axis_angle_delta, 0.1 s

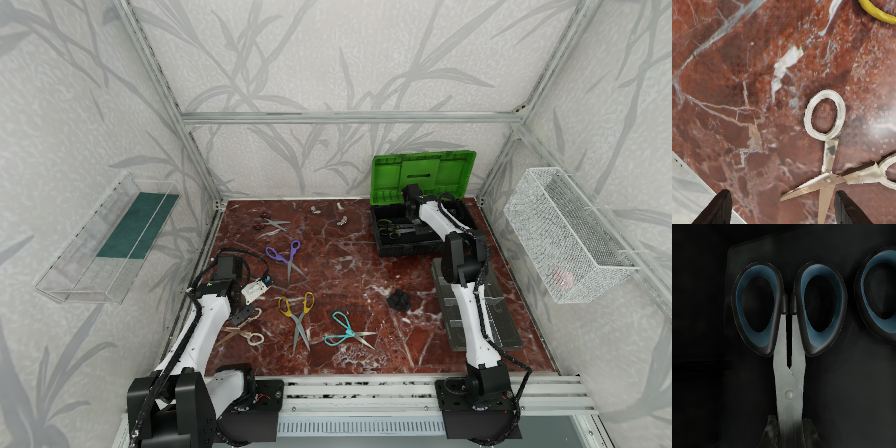R 570 -299 34, 35 -51 -78, -93 -8 -37, 12. L 220 350 89, 29 17 -94, -71 -62 -33, 56. Camera -111 52 879, 63 1 -77, 0 -100 -1

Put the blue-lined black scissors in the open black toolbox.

right position: 0.0 -0.1 0.0; rotation: -0.79 0.02 -0.62 0.3; gripper: 0.0
left position: 0.0 0.0 0.0; gripper: 5.7
